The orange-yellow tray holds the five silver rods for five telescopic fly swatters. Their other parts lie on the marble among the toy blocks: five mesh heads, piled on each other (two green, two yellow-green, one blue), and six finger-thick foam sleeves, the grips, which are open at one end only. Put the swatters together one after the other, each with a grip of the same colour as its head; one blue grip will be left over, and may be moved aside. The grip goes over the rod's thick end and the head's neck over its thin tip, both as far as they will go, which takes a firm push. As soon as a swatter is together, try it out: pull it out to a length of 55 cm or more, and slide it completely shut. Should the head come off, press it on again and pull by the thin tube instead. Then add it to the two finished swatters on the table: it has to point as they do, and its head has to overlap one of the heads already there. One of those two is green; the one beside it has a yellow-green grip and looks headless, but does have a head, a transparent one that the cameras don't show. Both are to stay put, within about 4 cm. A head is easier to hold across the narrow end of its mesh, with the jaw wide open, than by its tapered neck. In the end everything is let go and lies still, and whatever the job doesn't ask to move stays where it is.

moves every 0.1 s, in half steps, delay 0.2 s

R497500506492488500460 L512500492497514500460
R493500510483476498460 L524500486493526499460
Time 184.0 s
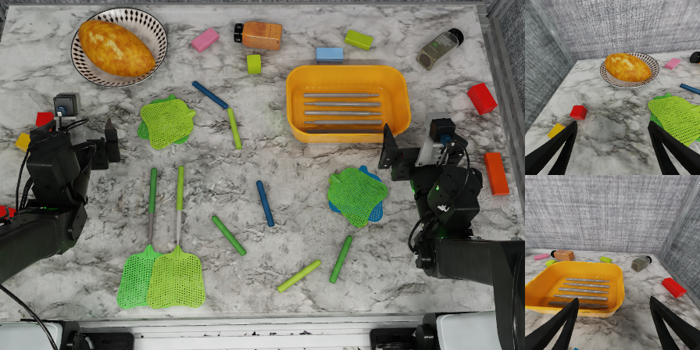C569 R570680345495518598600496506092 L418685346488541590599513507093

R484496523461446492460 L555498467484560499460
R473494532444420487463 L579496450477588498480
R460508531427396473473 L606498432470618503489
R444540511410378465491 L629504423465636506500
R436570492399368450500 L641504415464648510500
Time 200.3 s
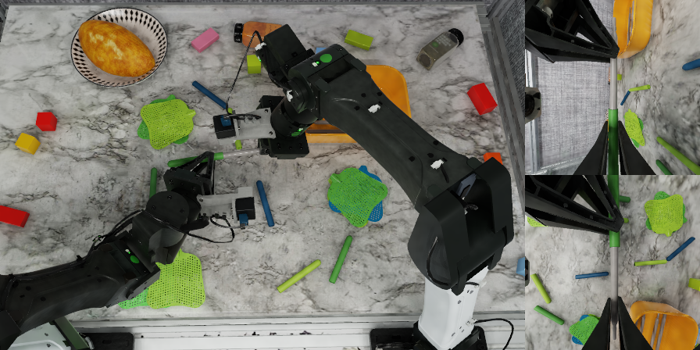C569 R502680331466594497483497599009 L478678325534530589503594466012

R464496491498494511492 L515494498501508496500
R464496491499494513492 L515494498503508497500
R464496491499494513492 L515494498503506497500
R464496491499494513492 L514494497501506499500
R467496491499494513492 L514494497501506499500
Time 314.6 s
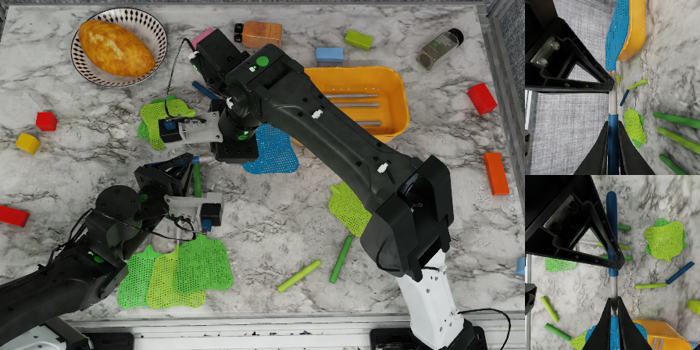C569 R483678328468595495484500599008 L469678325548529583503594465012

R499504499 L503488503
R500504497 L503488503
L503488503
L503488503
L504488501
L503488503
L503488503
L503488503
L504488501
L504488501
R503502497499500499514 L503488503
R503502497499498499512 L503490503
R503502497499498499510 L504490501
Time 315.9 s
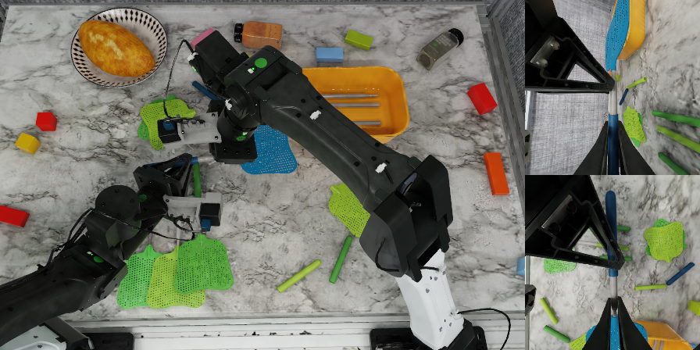C569 R482679328468595495485500599010 L469678325547530583503594465012

R504492501 L499508499
R506482505 L494526495492500506490
R506482505 L494526495490500507490
R502484504 L494526495490500507490
R496488502 L494526495492498506490
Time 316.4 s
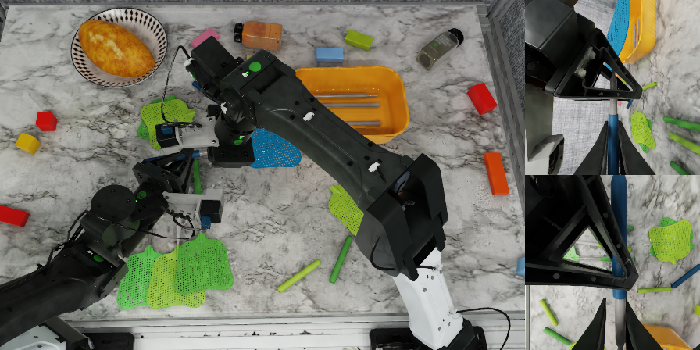C569 R482681327470595493484502599020 L470674326550523584506595470012

R492490503 L496520496495498506490
R490492505 L496516499
R492492506 L496514499
R493492507 L496510499
R493492507 L497510497
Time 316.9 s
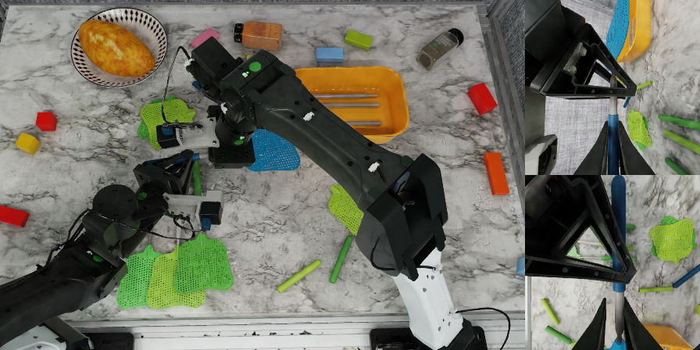C569 R482681326470595493484503599020 L470676325549526583504595468012

R493492507 L499510499
R493492507 L499508499
R495492506 L499506499
R495492506
R496492504
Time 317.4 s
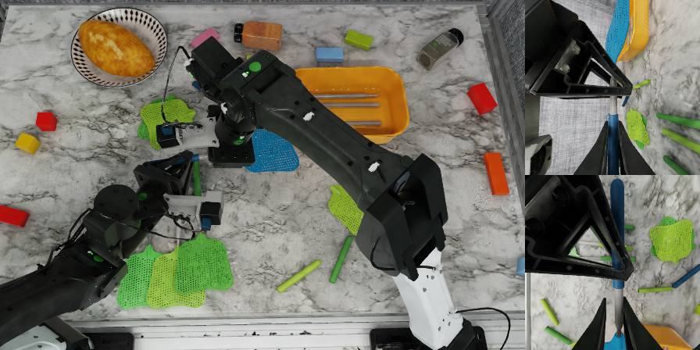C569 R482681327470595493484502599020 L469677325548527583503594467012

R497494503
R499496501
hold
hold
R501494499500500500480
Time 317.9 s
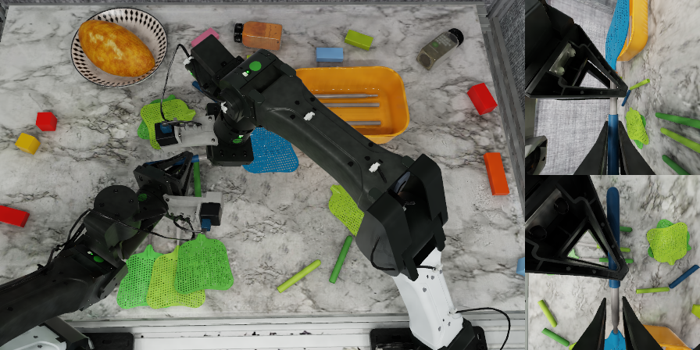C569 R481681327469595494484501599020 L469677325548528583503594467012

R501492499500500500480
R501492499500500500491
R501492499500500500492
R500494497500500500492
R500494497
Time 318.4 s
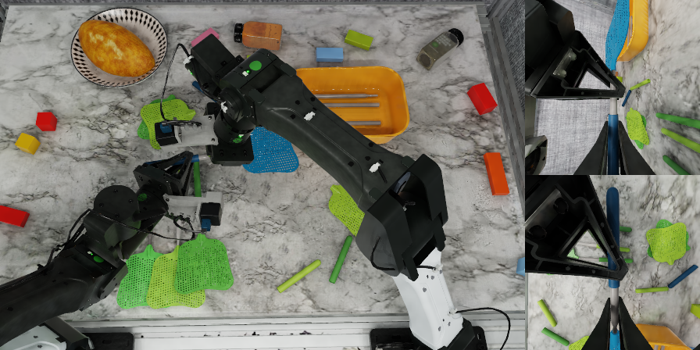C569 R481680328469595495484500599009 L469677325548527583503594467012

R500494497
R500496497
R500496497
R500496497
R500496497
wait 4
L500502500499500499523
L500502500499500499523
L500502500499500499518
hold
R502498504
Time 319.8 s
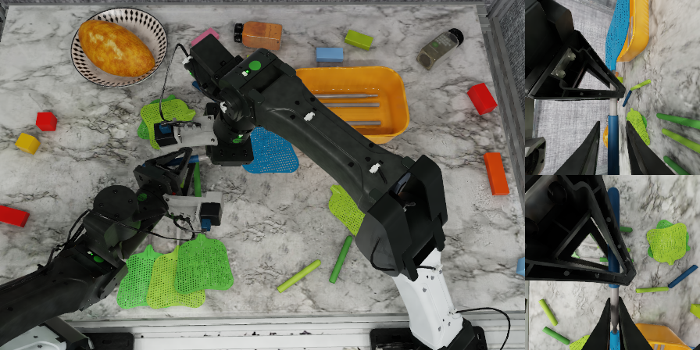C569 R481680327469595494483500599009 L469676325549527583503595467033

R502498504
R502498504 L492498488
R502500504 L485496475
L463486452490500499500
L447476434483500498500
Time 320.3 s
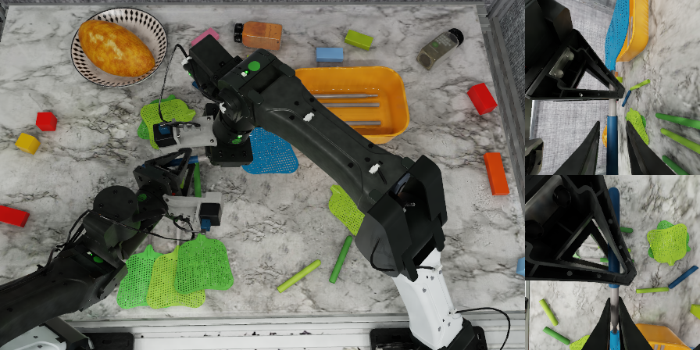C569 R481680327469595494483500599009 L468677324549528583504594466033

R500504497500514500492 L421476435452502496500
R498506490500526500492 L403500437416506499500
R499516480500556500492 L395528454381512504500
R496522472503580497492 L403542451360520501500
R490526469506604497492 L410554476354528498500
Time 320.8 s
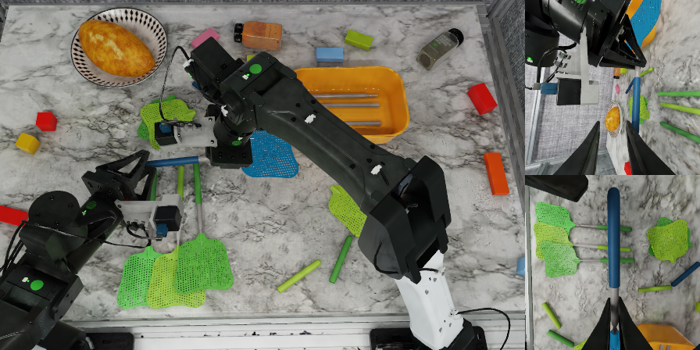C569 R482681325469595496494503600009 L450663319544539581511587452033

R485526475507622498492 L415550500357532495500
R485530484508634500492 L426536527372534493500
R491532489510640498492 L438522535389534496500
R497534489510644498492 L461500507418530495500
R502534486510644498492 L474488490438524497500
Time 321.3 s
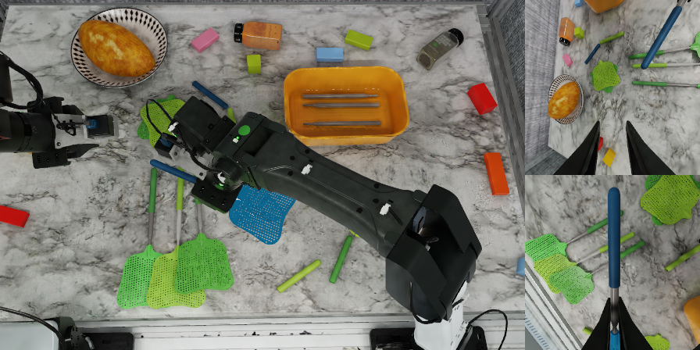C569 R480687312477597512556503583009 L426671337544586525506524403033

R511546488508634497492 L493490452455516496500
R517562491505624494492 L501488446467512497500
R521582501505598491492 L507492449477508495500
R519590509507574490492 L504490466486506495500
R519576512510548490492 L503492476488506495500
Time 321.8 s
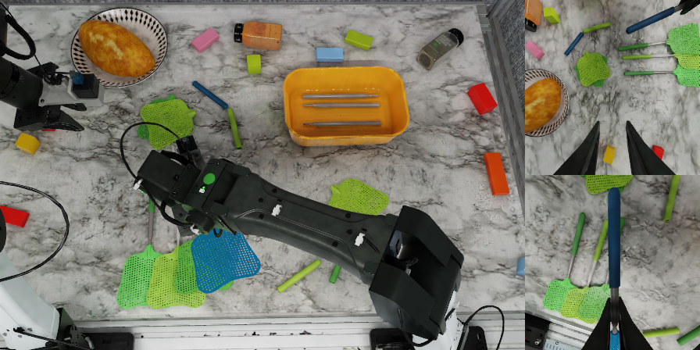C569 R477692305490597524597504524009 L423671339544590501498502400033

R517566513510532490492 L503492479491506495500
R517554513510518490492 L502494483493504496500
R516544512508510488492 L504500487493502496500
R517538511508506488492 L504500493
R519538509508504486492
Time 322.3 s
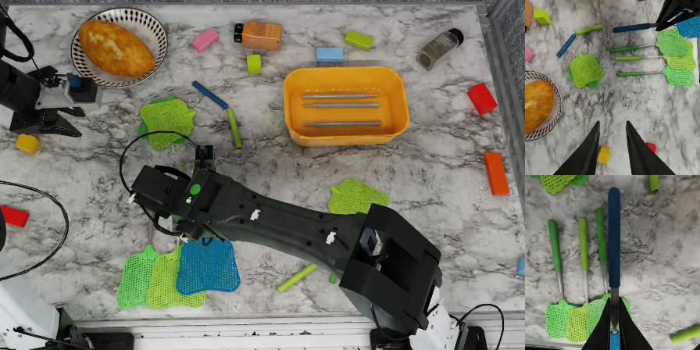C569 R477698305494597525600505504009 L423670336545589496496498400033

R519538509508502486492
R520538511508502486492 L503498503
R519534506507502487492 L502498504
R512520505505500491492 L502498504
R504504504
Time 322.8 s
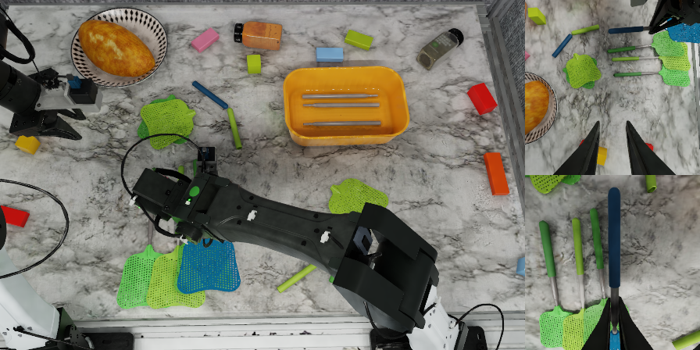C569 R479702306499596527600501502009 L423670336546589495495496400033

R499496504
hold
hold
hold
hold
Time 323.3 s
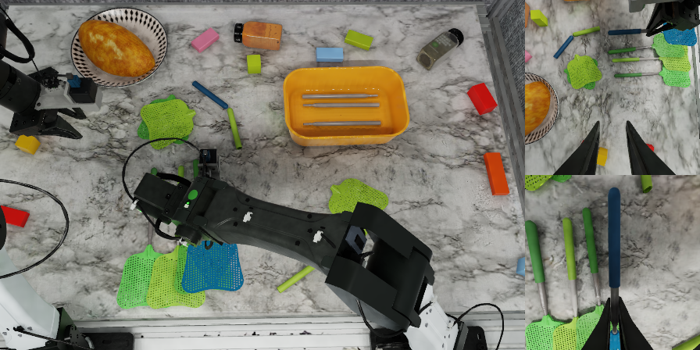C569 R480703307500596529600499502009 L423670336546588495495497400033

R499510499
R500522497
R500538497
R501550499
R499546499
R497538500
R494520500
R494510500
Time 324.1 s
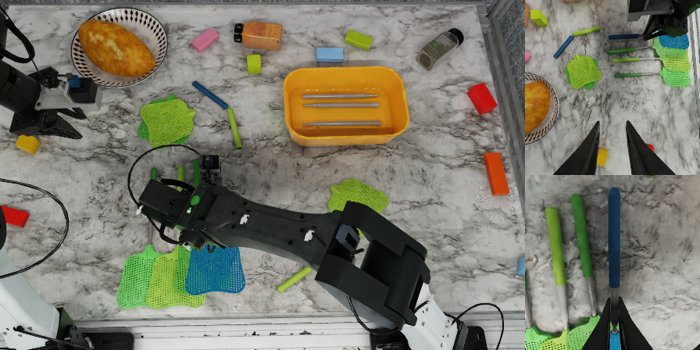C569 R481710306501596529600498502009 L423670336546588495495497400033

R497508500
R499508499
R500508497
R501508499
R503508497
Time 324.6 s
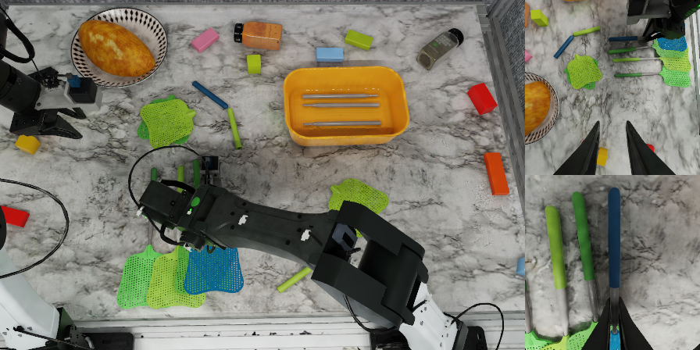C569 R480711307499596529600500502009 L423670336546588495495497400033

R503506497
R501504499
hold
hold
R499502499499500499514 L500500500500500500513
R499502499499500499513 L500500500500500500513
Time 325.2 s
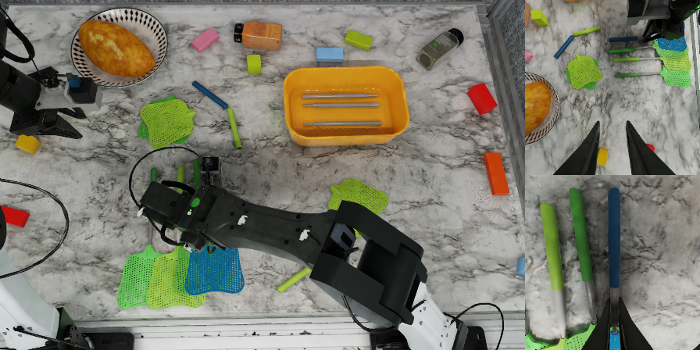C569 R480711306500596529600499502009 L423670336546588495495497400033

R499502499497500500511 L500500500500500500507
hold
hold
hold
hold
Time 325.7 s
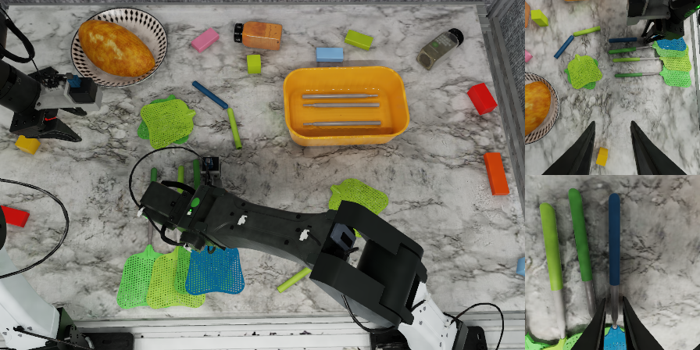C569 R480711307500596529600499502021 L423670336546588495495497400045

hold
R501484499
R501466499
R516436512500492497500
R531408529503484497500
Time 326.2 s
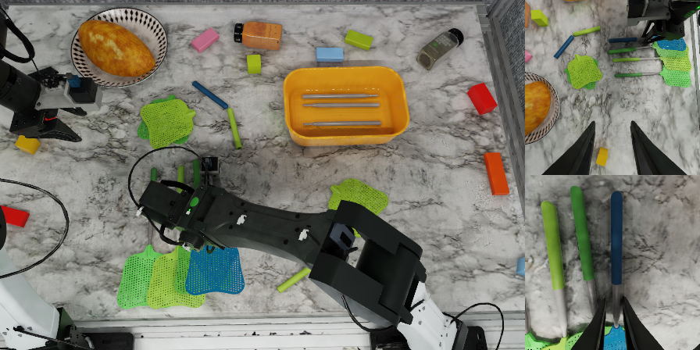C569 R480711306500596527600499502021 L423670336546588495495497400045

R564402557506464497500
R592394586508450497500
R616400605511436497500 L520506505503508500500
R619418607513424495500 L537514510504514498500
R616436605513416495500 L583530525507532498500
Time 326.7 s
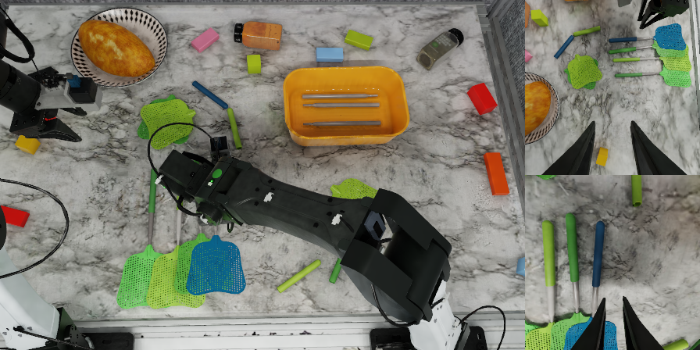C569 R493700317500597525598495520021 L423670336546588496495497400045

R610442602514410497500 L626546535511548497500
R606438604515406498500 L657558545514560494500
R603434604520404499500 L666558550518564492500
R600430601521404501500 L662556555519562491500
R597424604524402501500 L659558555518560489500
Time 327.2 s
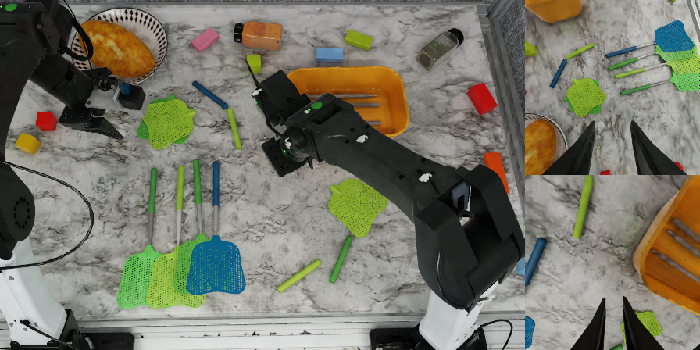C569 R521695339494597523579491560021 L446679343545588486467502406045

R595420610527402503500 L650566547515556490500
R596434605523402502500 L640574537511550488500
R594472590515406498500 L604564517504538493500
R591494576513408498500 L574548506500528494500
R571530553508416500500 L536520490497518497500
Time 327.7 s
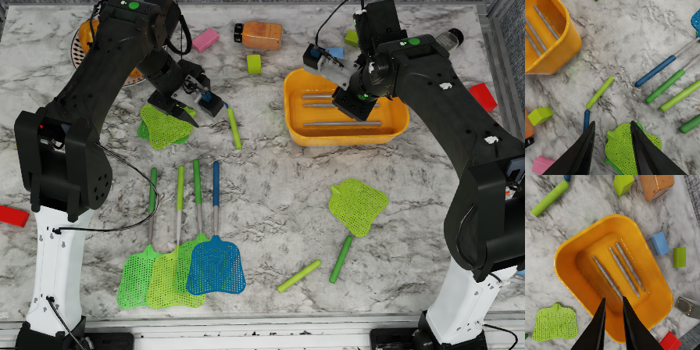C569 R545685365480594529541481589021 L477694355544587480437515424045

R557554542510426501500 L514502485496510499500
R531554523509442503500 L502494480494506500500
R515540516509456505500 L504494484496504499500
R499506513512472505500 L505494486
R493480513512482505500 L504494487
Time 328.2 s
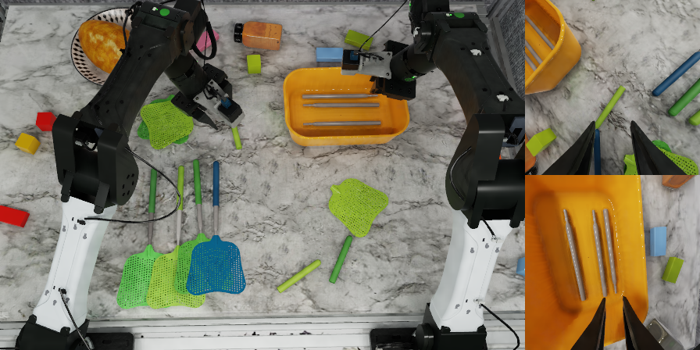C569 R560699374472594519505481598021 L481697355544587478433515427045

R490470510512490505500 L502496489
R492472509509494505500 L501496490
R493476505507498504500 L501496493
R495478506506498503500 L500496494
R496478504506500503500 L500494497
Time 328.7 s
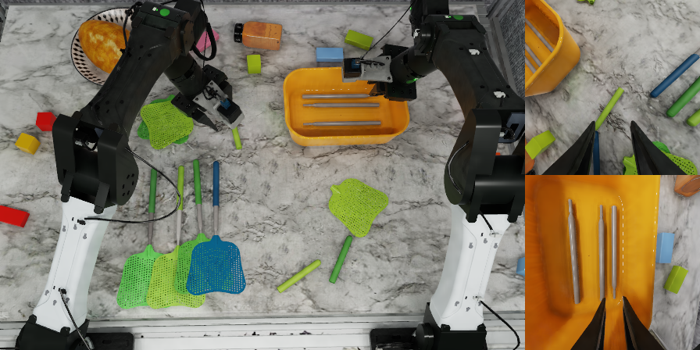C569 R559699375469593520497478598021 L481697354544586476432514428045

R496478504 L500492500
R499480504 L502488504
R499482504 L503486506
R499482504 L503486506
R500482503 L503488506
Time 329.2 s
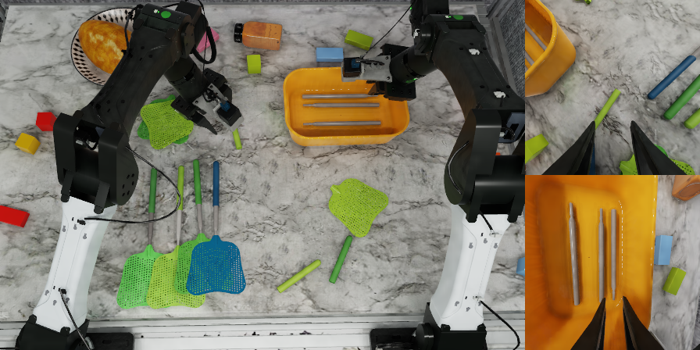C569 R558699375468593520497478597021 L481698353544586474432513428045

R500484503 L502492504
R500490503 L502494504
L502496504
L502498504
R501504499
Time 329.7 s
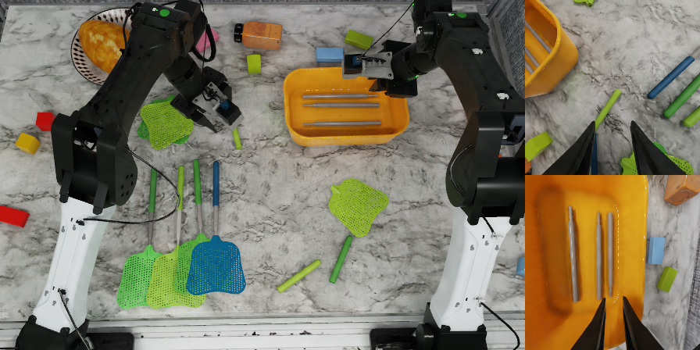C569 R558696376468592522497475597021 L481697354544586475432514428045

hold
R501504499 L500504500
L500504500
L500504500
L500506497
